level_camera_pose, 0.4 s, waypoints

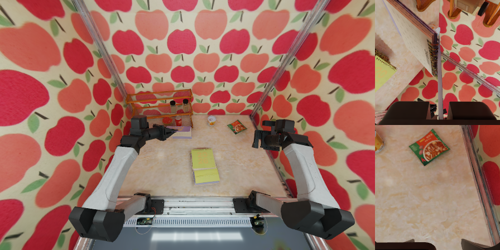R 431 599 329, 9 83 55, 99 0 -16, 74. L -65 475 363, 71 42 56, 0 -80 60, 1. Camera 799, 0 76 65, 100 1 0
R608650332509583555599500484074 L484619341571542556500420560001

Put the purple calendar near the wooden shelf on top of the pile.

L508600327572533561500413548000
